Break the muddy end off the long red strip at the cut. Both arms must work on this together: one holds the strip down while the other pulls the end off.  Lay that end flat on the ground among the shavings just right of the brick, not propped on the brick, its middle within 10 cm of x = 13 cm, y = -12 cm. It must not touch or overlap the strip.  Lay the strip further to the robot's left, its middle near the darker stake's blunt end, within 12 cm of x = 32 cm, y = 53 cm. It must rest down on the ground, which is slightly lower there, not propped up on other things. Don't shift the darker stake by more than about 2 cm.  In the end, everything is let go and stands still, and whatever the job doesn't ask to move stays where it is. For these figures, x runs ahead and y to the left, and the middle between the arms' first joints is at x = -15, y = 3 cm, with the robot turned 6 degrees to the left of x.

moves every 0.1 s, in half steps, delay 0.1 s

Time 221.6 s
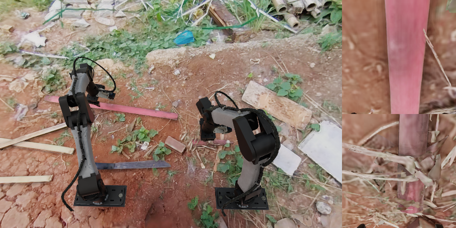C560 R536734354496600507501507400059 L394743412507599510480511403072

R507366457487500494500 L491368421489500498500
R506410458487500494500 L494426433488500497500
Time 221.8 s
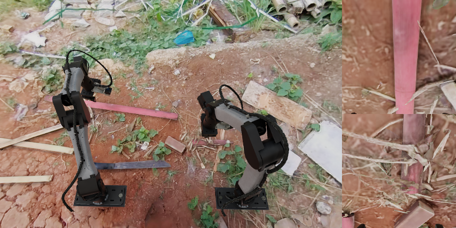C560 R536725354496600508501508400059 L393731411506599512480513403072

R506452466487500494500 L500474454488500497500
R509488470487500494500 L505512467485502497500
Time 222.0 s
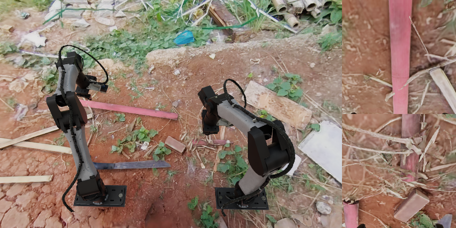C560 R536715352496600507501507400059 L392720407506599513480514403072

R506500477491500496500 L505524475485502497500
R501498488 L503520481489502498500
